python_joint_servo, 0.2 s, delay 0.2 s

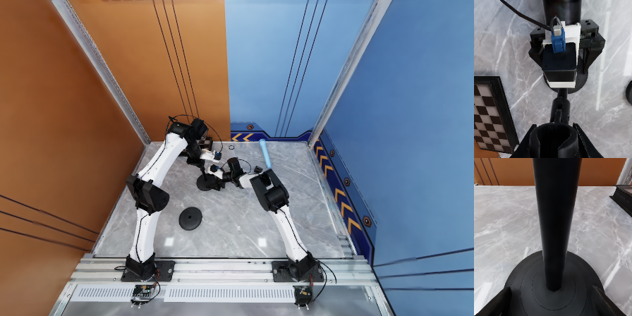R joints 31 142 89 22 -55 -27, 422 101 28, 1 95 -31, 100 -1 1, 79. L joints -24 133 144 -93 0 73, 426 121 184, 15 -7 -99, -98 9 -16, 36. Camera -56 -62 796, 64 0 -77, 0 -100 0
right.servo_j([0.533, 2.480, 1.550, 0.385, -0.953, -0.466])
right.gripper.move(0.079)
left.servo_j([-0.416, 2.314, 2.519, -1.618, 0.008, 1.266])
left.gripper.move(0.036)

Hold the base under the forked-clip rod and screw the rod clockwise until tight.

right.servo_j([0.534, 2.501, 1.549, 0.365, -0.942, -0.477])
left.servo_j([-0.419, 2.317, 2.524, -1.619, 0.001, 1.378])
